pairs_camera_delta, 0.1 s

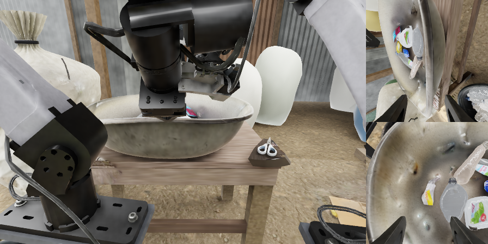R 19 -114 529, -56 81 15, -22 -33 92, 58. L -28 -34 360, 2 36 93, 1 93 -36, 51. Camera 299, 0 -94 -35

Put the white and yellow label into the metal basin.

done
